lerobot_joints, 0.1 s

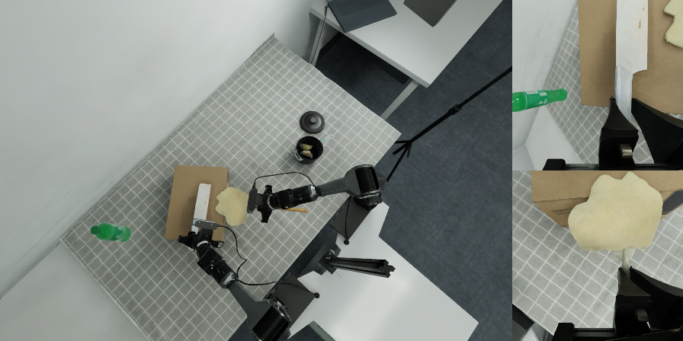R joints 51 109 -80 -11 42 24, 302 42 108, 34 24 -91, 57 -82 0, 12. L joints 1 88 -60 -4 30 63, 403 291 154, 57 -2 -82, -72 -49 -49, 27. Camera 184 188 1273, 18 -20 -96, -74 -67 0
{"right_j1.pos": 50.6, "right_j2.pos": 109.0, "right_j3.pos": -79.9, "right_j4.pos": -10.5, "right_j5.pos": 42.2, "right_j6.pos": 24.0, "right_grip.pos": 12, "left_j1.pos": 0.5, "left_j2.pos": 88.5, "left_j3.pos": -60.4, "left_j4.pos": -3.6, "left_j5.pos": 30.3, "left_j6.pos": 63.1, "left_grip.pos": 27}

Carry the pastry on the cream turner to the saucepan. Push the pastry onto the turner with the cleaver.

{"right_j1.pos": 50.6, "right_j2.pos": 109.0, "right_j3.pos": -79.9, "right_j4.pos": -10.5, "right_j5.pos": 42.2, "right_j6.pos": 24.0, "right_grip.pos": 0, "left_j1.pos": 1.9, "left_j2.pos": 89.3, "left_j3.pos": -63.4, "left_j4.pos": -5.8, "left_j5.pos": 31.3, "left_j6.pos": 64.8, "left_grip.pos": 0}
